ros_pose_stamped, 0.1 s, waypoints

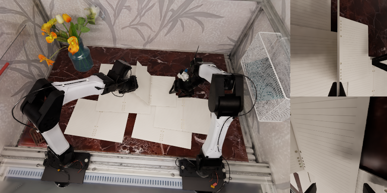R 377 -190 44, 0 53 -85, 1 -85 -53, 63. L 362 21 116, 48 -49 -73, 0 -83 55, 2. Camera -162 -43 860, 53 2 -85, 6 -100 2
right_pose: {position: {x: 0.3769, y: -0.1903, z: 0.0443}, orientation: {x: -0.962, y: -0.005, z: 0.001, w: 0.273}}
right_gripper: {position: 0.0626}
left_pose: {position: {x: 0.3622, y: 0.0214, z: 0.1162}, orientation: {x: 0.928, y: 0.070, z: 0.236, w: 0.279}}
left_gripper: {position: 0.0019}

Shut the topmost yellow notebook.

right_pose: {position: {x: 0.3798, y: -0.1882, z: 0.0354}, orientation: {x: -0.962, y: -0.013, z: 0.012, w: 0.272}}
right_gripper: {position: 0.0622}
left_pose: {position: {x: 0.3755, y: 0.0211, z: 0.1311}, orientation: {x: 0.936, y: 0.085, z: 0.204, w: 0.275}}
left_gripper: {position: 0.0000}
